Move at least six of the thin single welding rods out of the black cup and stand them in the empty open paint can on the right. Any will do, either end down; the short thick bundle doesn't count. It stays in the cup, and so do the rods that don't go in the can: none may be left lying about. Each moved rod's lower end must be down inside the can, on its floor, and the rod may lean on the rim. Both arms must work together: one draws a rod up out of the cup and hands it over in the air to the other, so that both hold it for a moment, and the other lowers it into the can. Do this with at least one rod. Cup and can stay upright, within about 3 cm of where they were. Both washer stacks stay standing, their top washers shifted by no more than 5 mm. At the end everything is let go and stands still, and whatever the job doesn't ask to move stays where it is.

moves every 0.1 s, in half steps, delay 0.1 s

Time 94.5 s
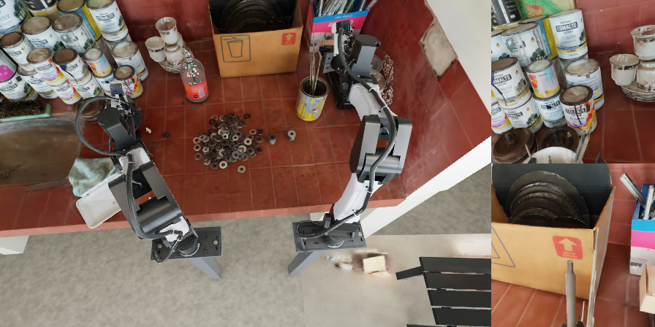C562 R561657441465523591594507535003 L401663398469508595593524528033

R486592497480498500498 L507516535506502517500
R486590494480498500498 L507510538506502517500
R484588496480498500498 L503506537503502511500
R484578493483498500498 L500492537504502510500
R483570492486498500498 L499478538509502508500
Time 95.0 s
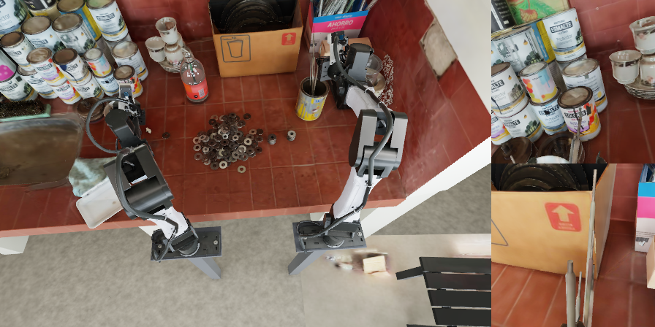C562 R562668442465531588594510534003 L400669404470505595591532527033

R483566492486498500498 L502470535510502507500
R483558492487498499498 L503472531509502506500
R482550490489496500498 L503472525509502506500
R482548490489496500498 L503472525509502506500
R483550489489496500498 L504474527507502504500
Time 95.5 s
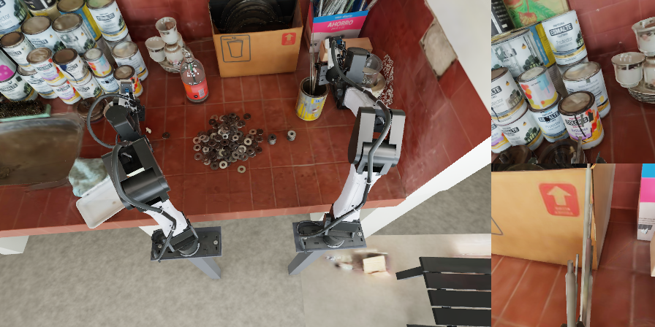C562 R562674443465534587594511533003 L399669408470504595590533527033

R483552489489498500498 L504474530507502504500
R483552489489498500498 L503474528507502504500
R483548489489498500498 L504476521507502504500
R483542489490498501498 L507478516506502503500
R483536489492498500498 L509476514506502503500
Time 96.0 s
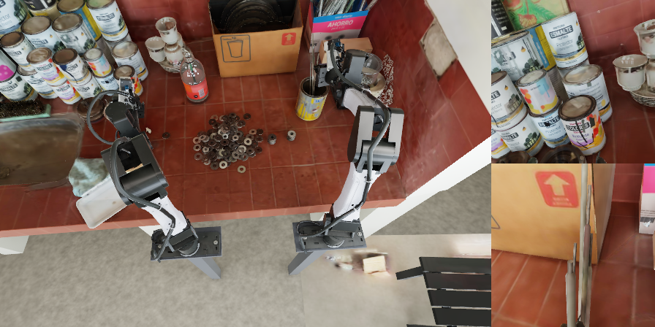C562 R562677443465536586594512533003 L398669411470503595590534527033

R482534487492498500498 L509476514506502503500
R482534487492496500498 L507476513506502503500
R482534487492496500498 L509478511506502503500
R487528490493498501498 L507484510
R493518493 L503490506
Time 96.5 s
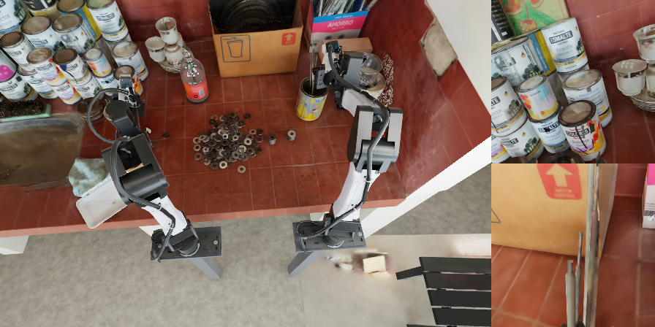C562 R560680442464538585593512534003 L399667412470501596590534527033

R496508496 L500494503
hold
hold
hold
hold
